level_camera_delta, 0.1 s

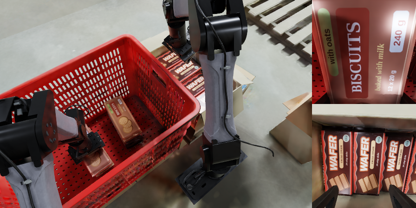R 98 608 578, 18 97 17, 65 1 -76, 81. L -268 796 238, -5 100 7, 80 0 61, 76. Camera 911, 0 87 50, 100 0 0

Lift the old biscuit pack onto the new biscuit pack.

R507557496501505495499 L497500511504499503495
